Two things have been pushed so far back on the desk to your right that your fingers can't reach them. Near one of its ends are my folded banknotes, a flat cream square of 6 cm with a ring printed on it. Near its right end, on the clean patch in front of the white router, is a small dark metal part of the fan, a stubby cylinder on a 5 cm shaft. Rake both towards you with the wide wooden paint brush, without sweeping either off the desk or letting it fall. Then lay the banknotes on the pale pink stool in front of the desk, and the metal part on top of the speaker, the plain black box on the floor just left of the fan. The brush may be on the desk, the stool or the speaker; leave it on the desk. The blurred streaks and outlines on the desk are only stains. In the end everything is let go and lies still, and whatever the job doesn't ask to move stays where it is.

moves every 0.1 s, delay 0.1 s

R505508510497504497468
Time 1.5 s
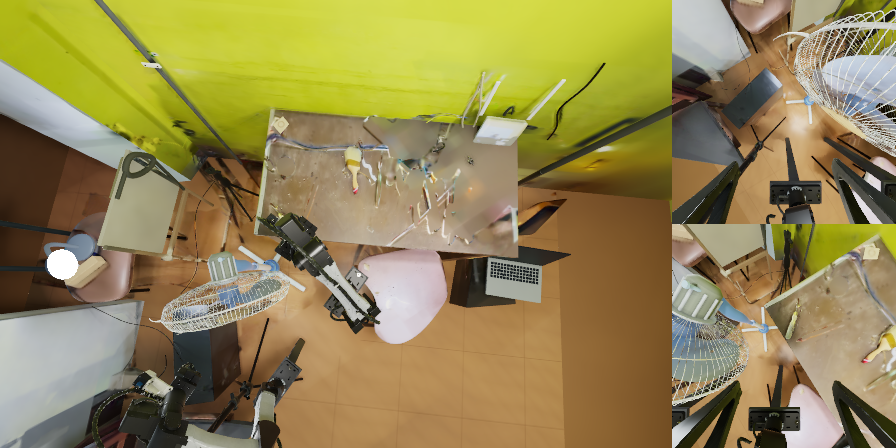C580 R464735284462588529561500580093 L380738174464590526558499581093

R510515519495508495468
R520528534490514491484
R526537543486518489500
R533543547484519488500
R535544547484519488500
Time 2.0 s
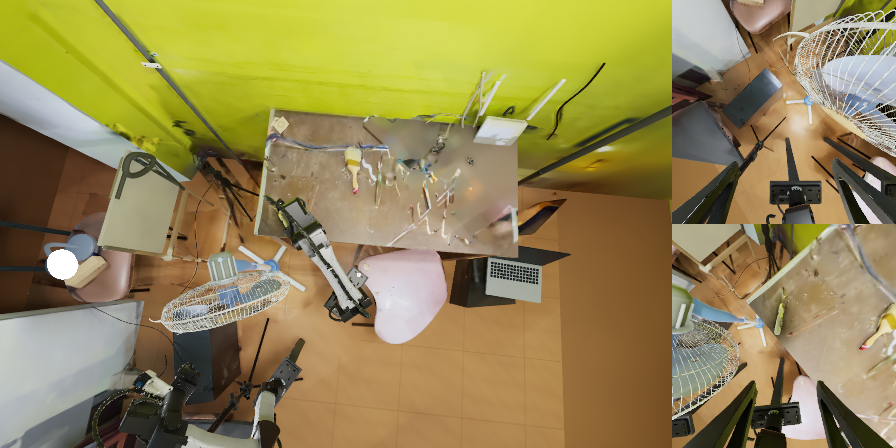C580 R470745296474593525573502569062 L380738174464590526558499581093

R537540545485518490500
R538537544487518491500
R540537543488517493500
R541539542488516494500
R541539542490516495500
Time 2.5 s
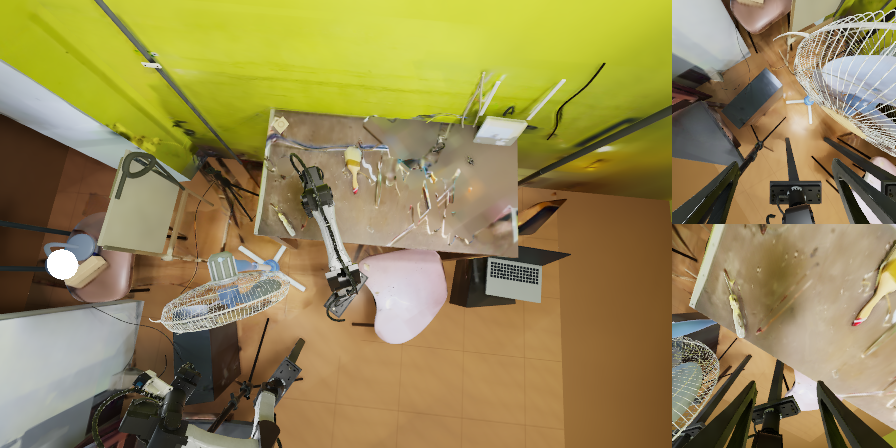C580 R486763316491599509589504546062 L380738174464590526558499581093

R541539543492515495500
R542539542493514496500
R543539542495514497500
R545540541496513497500
R545541540497513497500
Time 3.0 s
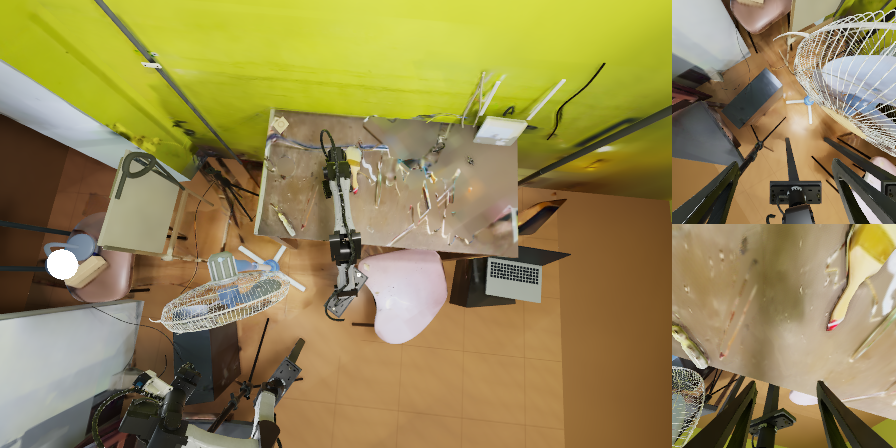C580 R504781335497600500597503526062 L380738174464590526558499581093

R543539538499511498500
R540537535500510498500
R532529526500508498500
R525522520501506498500
R513512510500504499500
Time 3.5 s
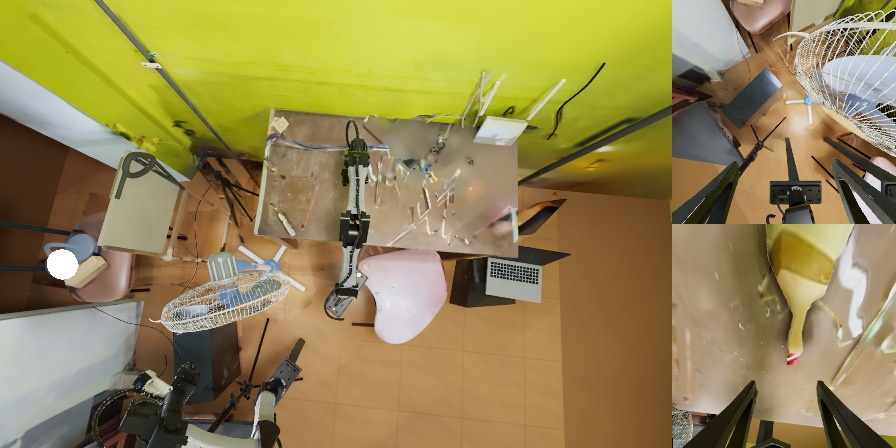C580 R521796349499600501599501511062 L380738174464590526558499581093

R505506504
R500502501
R500503499
R499503498
R499504497
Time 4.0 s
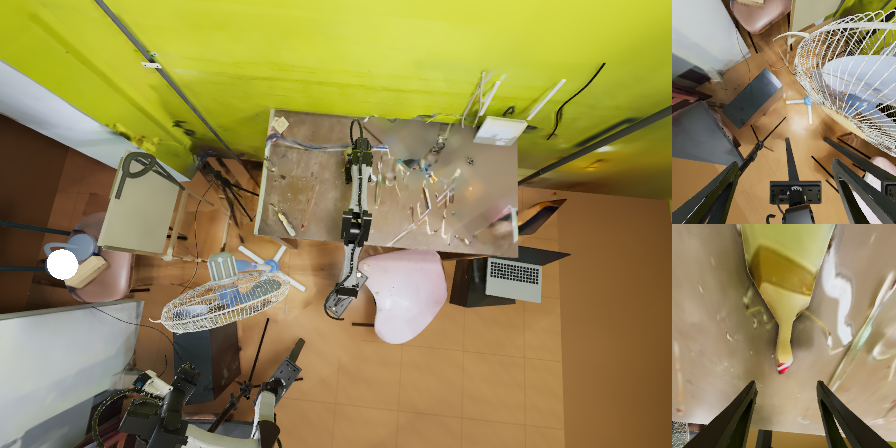C580 R524798352500600503600500509062 L380738174464590526558499581093

R500504497
R499503496
R499501496
R500500497
R500499498
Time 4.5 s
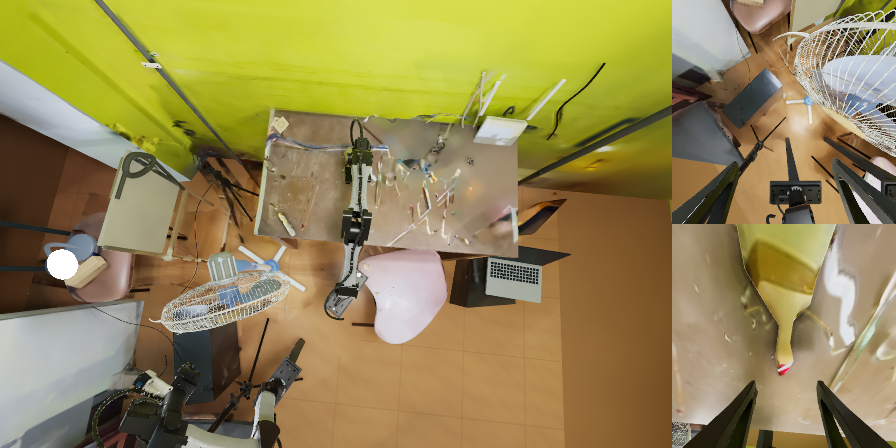C580 R524799351500600501600500508062 L380738174464590526558499581093

hold
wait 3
R500512503
R500525506
R500534507500501500500
R500540505
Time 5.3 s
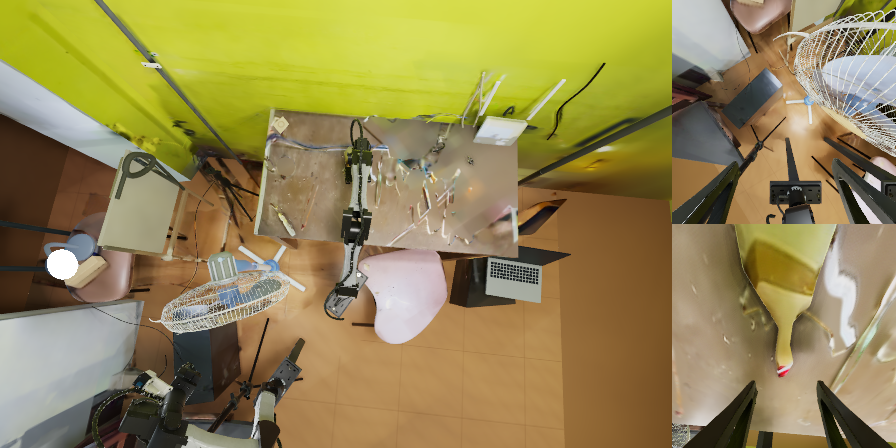C580 R524801352500600501600500508062 L380738174464590526558499581093

R500536503
R499529504
R499518504
R500512504
R499508502
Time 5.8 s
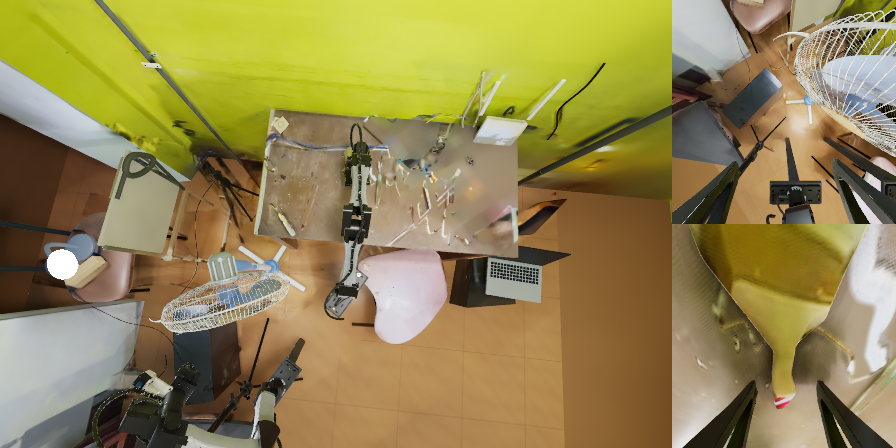C580 R524811353500600500600500507062 L380738174464590526558499581093

R499507500
R499507499
R499507498
R499506498
R499504499
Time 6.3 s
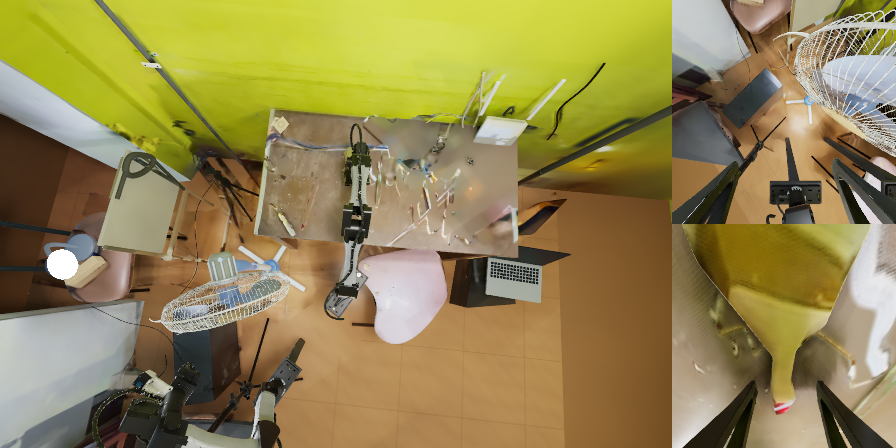C580 R524812353500600500600500507062 L380738174464590526558499581093

R499502500
hold
hold
R500500500500500500495
R500500500500500500495
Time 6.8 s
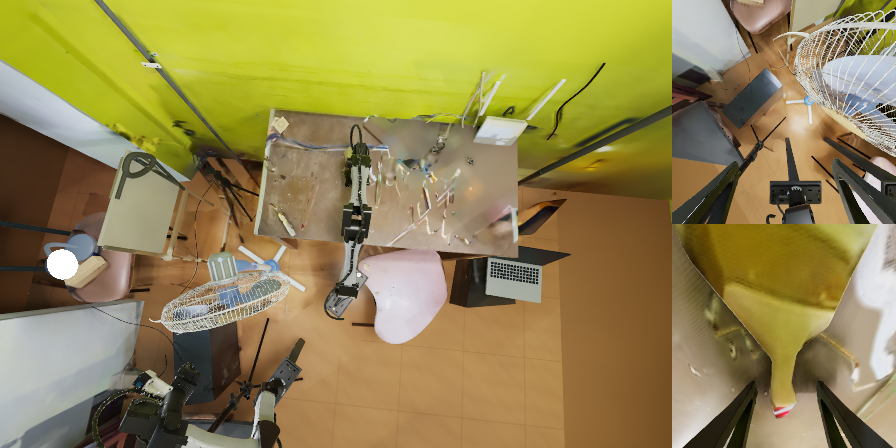C580 R524813353500600501600500507061 L380738174464590526558499581093

R500500500500500500490
R500500500500500500490
R500500500500500500490
R500500500500500500490
R500500500500500500490
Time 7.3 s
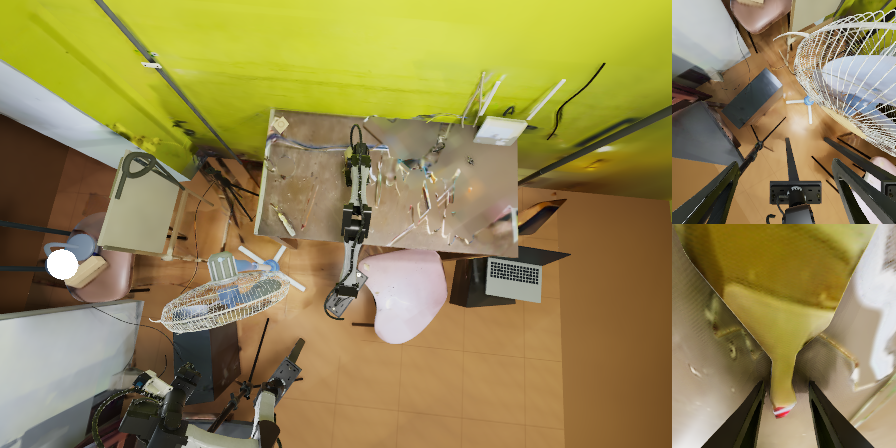C580 R524813353500600501600500507044 L380738174464590526558499581093

R500500500500500500490
R500500500500500500490
R500500500500500500490
R500500500500500500490
R500500500500500500495
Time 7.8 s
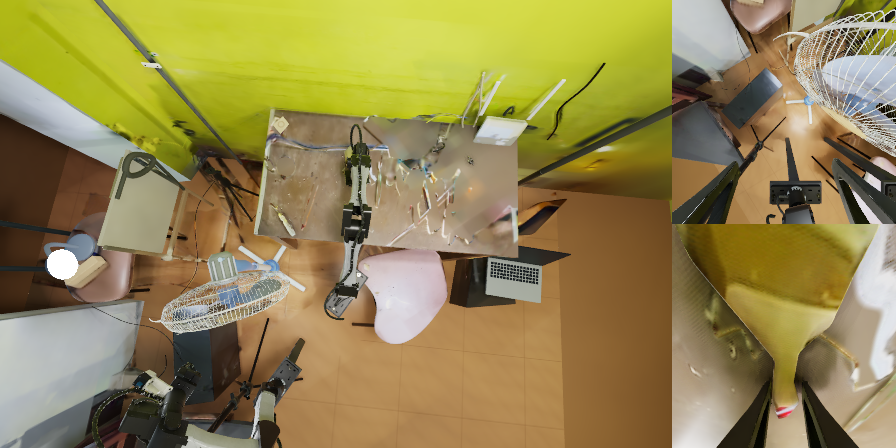C580 R524813353500600501600500507032 L380738174464590526558499581093

R500500500500500500495
R500500500500500500495
R502493496500500500505
R505487491
R510480483500498500500
R514474474500496500500
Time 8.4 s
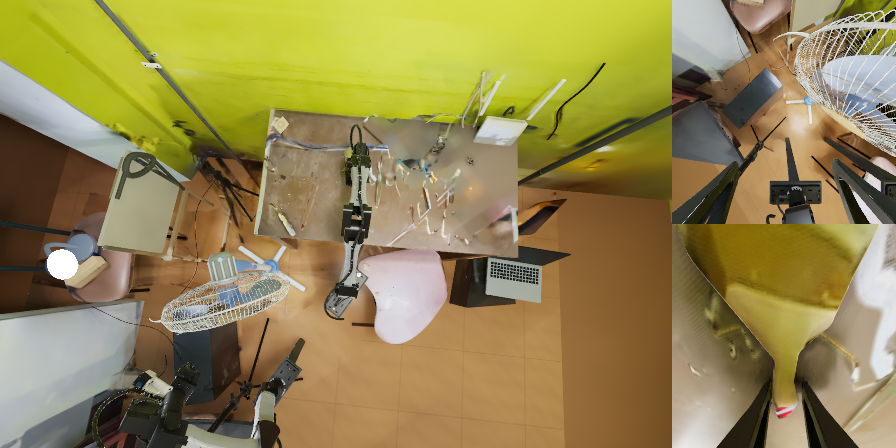C580 R524813352500600500600500507032 L380738174464590526558499581093

R521473465500490500500
R528473462502485500500
R532476460505479499500
R533478462507475499500
R532480463508472499500
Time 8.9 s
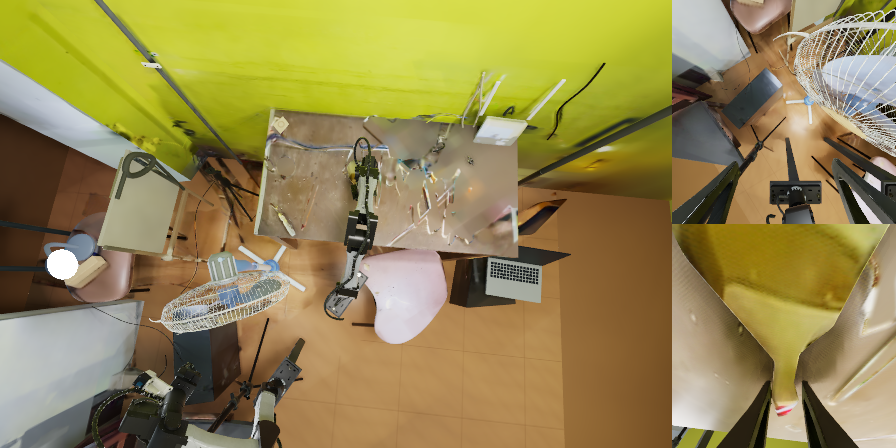C580 R531811333499600493598503519032 L380738174464590526558499581093

R533481466509470499500
R533482466509469499500
R534483465508469499500
R532484467508470499500
R530486468507471498500
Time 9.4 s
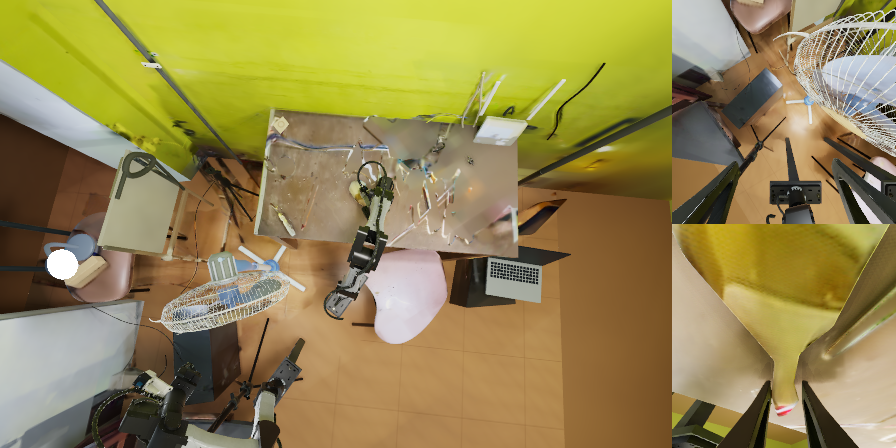C580 R543810314499600494588504548032 L380738174464590526558499581093

R521491480507476498500
R513494491506482498500
R507498501506488498500
R504500505506493499500
R504501505505496499500
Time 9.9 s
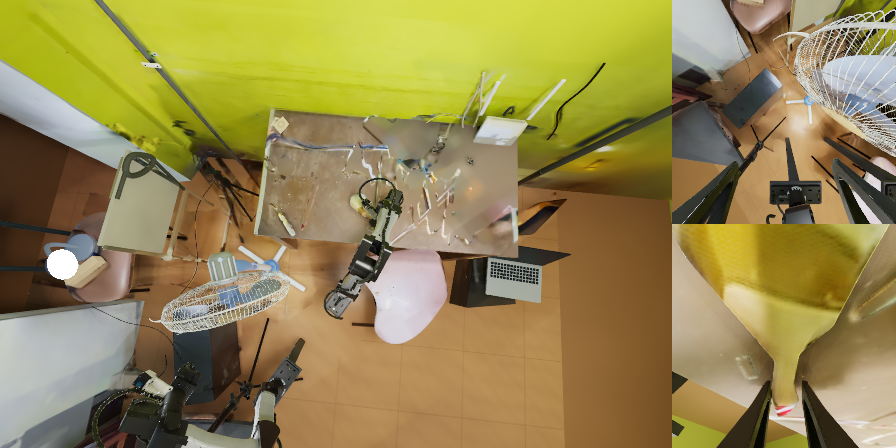C580 R549811305500600496576503565032 L380738174464590526558499581093

R504502505505498499500
R504500504504498500500
R503498502503499500500
R502498502
R502498502
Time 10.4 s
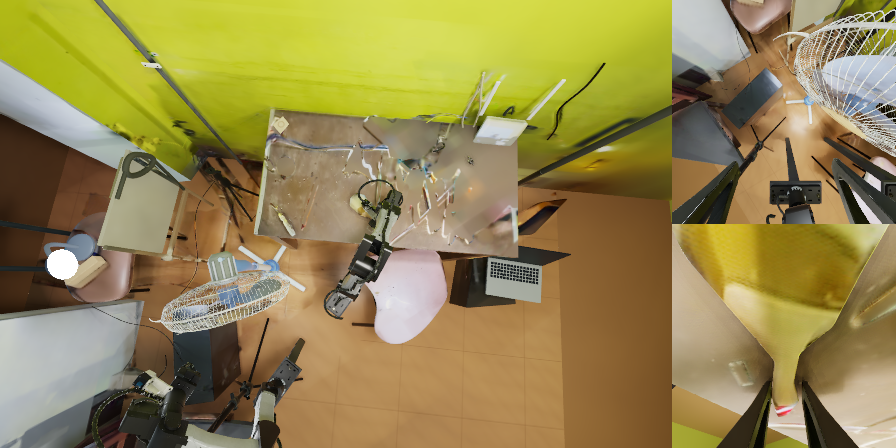C580 R549813306501600498574501567032 L380738174464590526558499581093

R502498502
R503498502
R501498502
R501498501
R500498501
R500498501
R500498501
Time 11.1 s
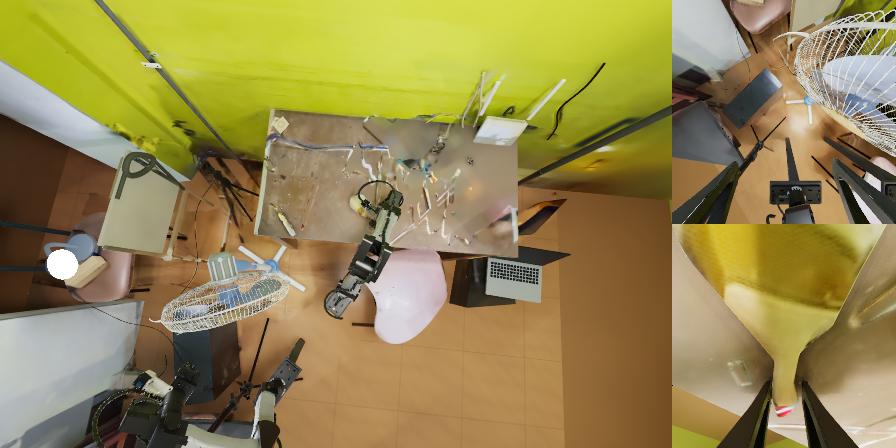C580 R550813306501600499573500568032 L380738174464590526558499581093

R500498502
R500498502
R500498501
R499498501
R499498501
R499498501
R499498501500500500524
R500498500500500500524
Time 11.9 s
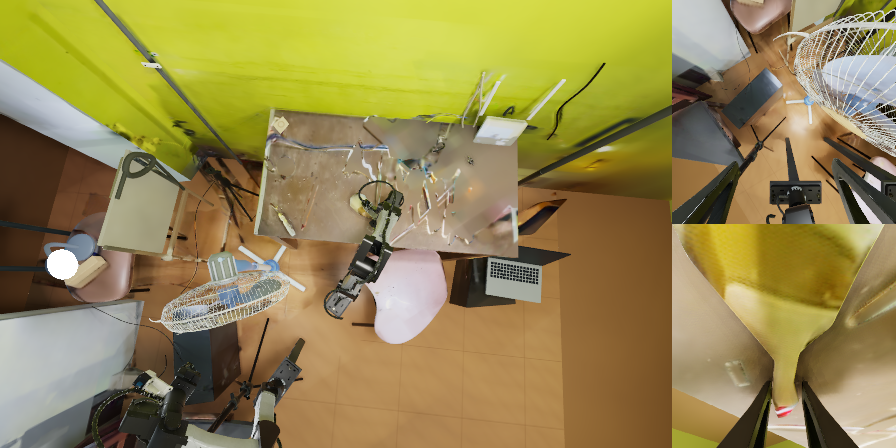C580 R550813306501600500574499568037 L380738174464590526558499581093

R500498500500500500514
hold
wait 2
R501486500
R501474499
R501466500500505500500
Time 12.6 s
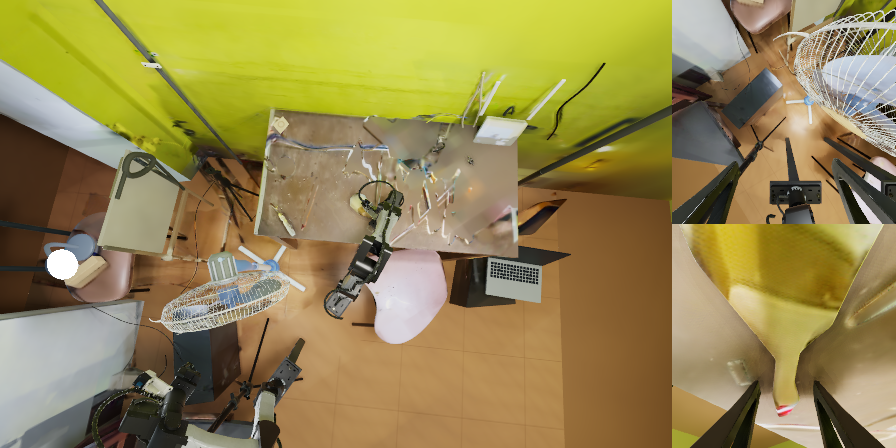C580 R550811306501600500574499568055 L380738174464590526558499581093

R500464499500509501500
R498476495500518504500
R496487493499525506500
R496495493499531507500
R497497496500534507500
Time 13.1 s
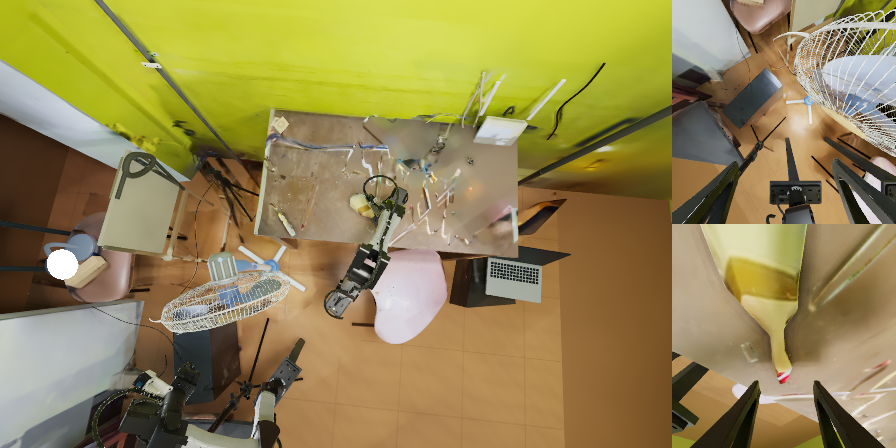C580 R550801307500600503583498555055 L380738174464590526558499581093

R498497499501537507500
R499496501502538507500
R499496501502538507500
R499497501502538508500
R498497501501538508500
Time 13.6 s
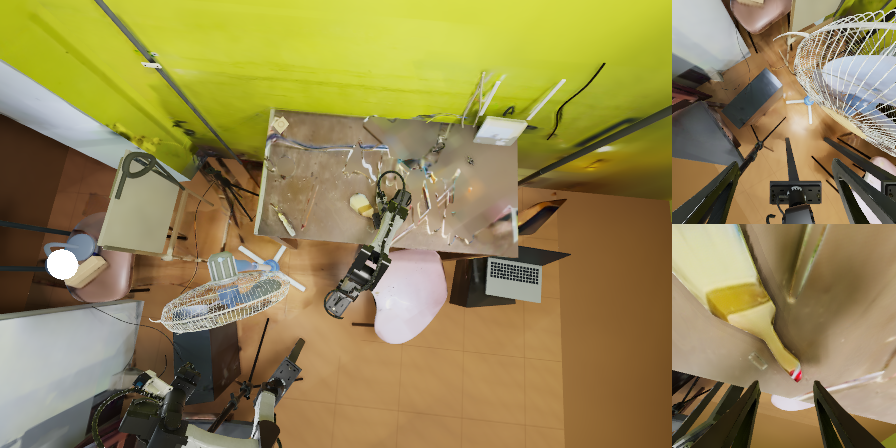C580 R550800306494600507599505515055 L380738174464590526558499581093

R498499501501538509500
R498499501500538509500
R498499501500539509500
R498500501499539510500
R498500501499538510500
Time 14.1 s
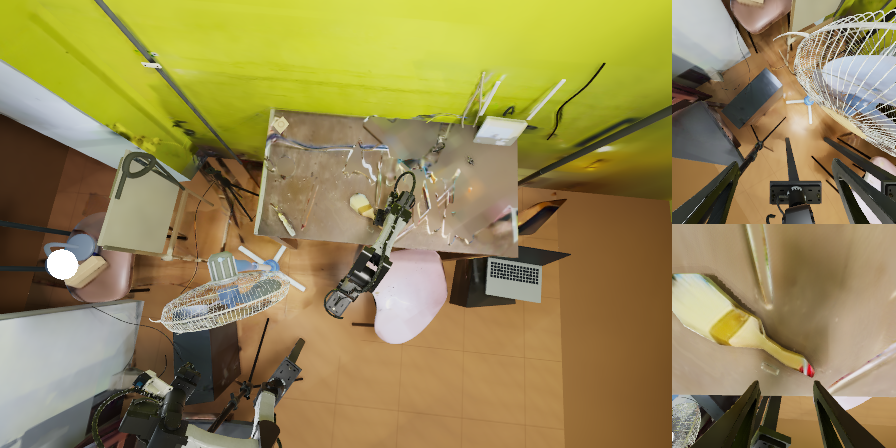C580 R550798307489599512594514470055 L380738174464590526558499581093

R499501500499538510500
R499501500499538510500
R499501500498538511500
R499501501498537511500
R499502502498537511500
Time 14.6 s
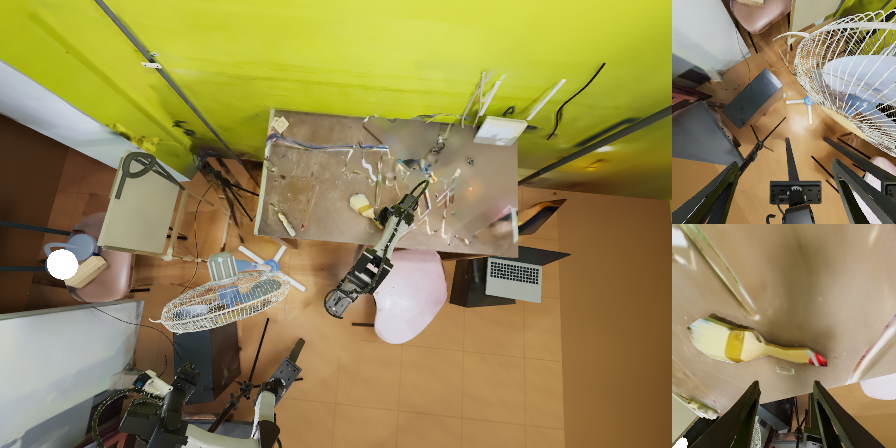C580 R550798307483597516569523432055 L380738174464590526558499581093

R499502501498537511500
R499503501497537511500
R500502501497537512500
R500503502497537512500
R500503501496537512500
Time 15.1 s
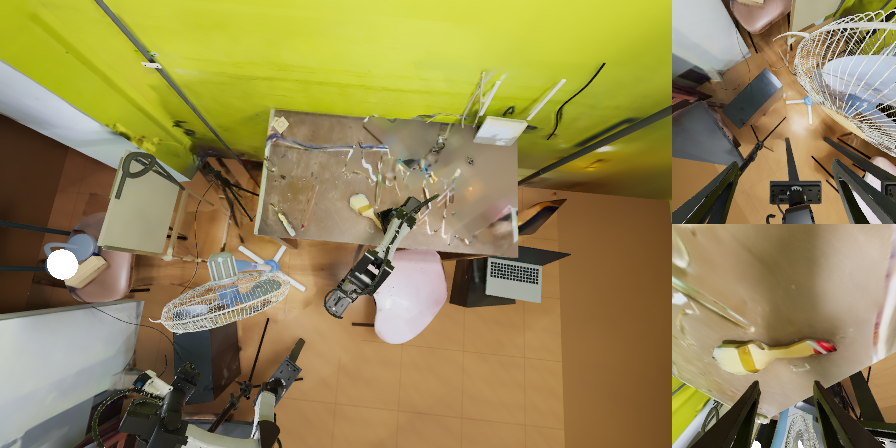C580 R549797307479595521530527409055 L380738174464590526558499581093

R500503501496537513500
R500503501496536513500
R500503500495536513500
R500503500495536514500
R500503501494536514500
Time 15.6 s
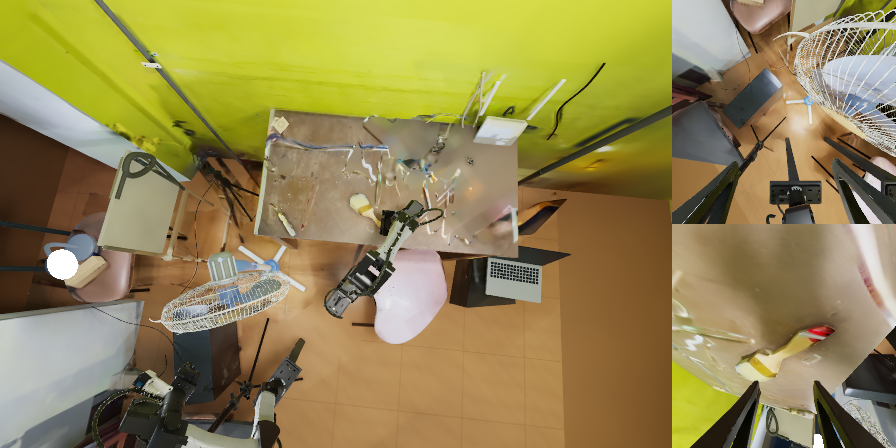C580 R549798307474593527484523404055 L380738174464590526558499581093

R500503500494535514500
R500503500494535515500
R500503500493535515500
R500503500493532514500
R500503500494528513500
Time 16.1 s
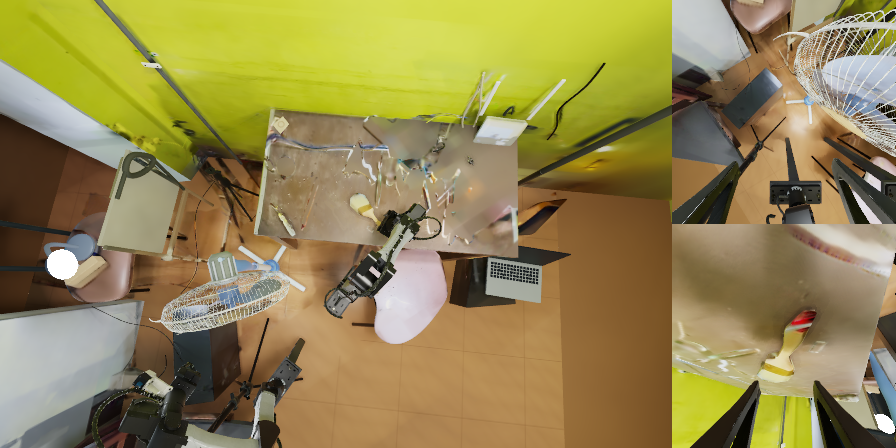C580 R549798307470590532443510418055 L380738174464590526558499581093

R499503500495520509500
R500504499497512506500
R500504499498506503500
R500504499499503501500
R500504498
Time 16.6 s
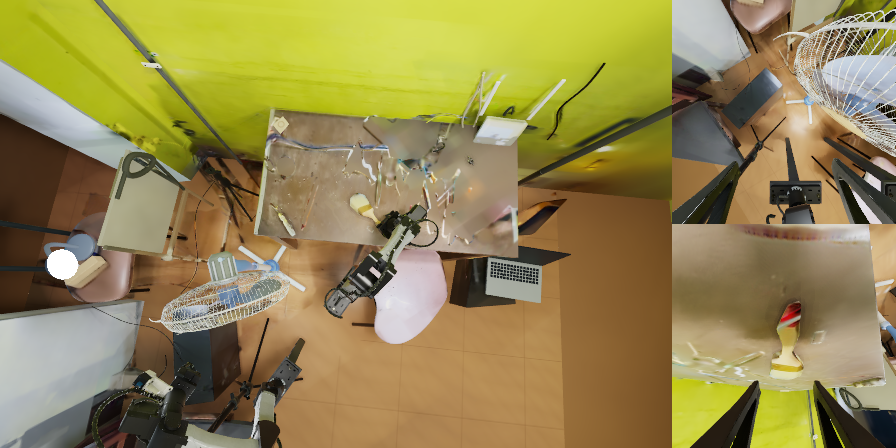C580 R549797307468588534428501431055 L380738174464590526558499581093

R500505498
R500504498
R501502499
hold
hold
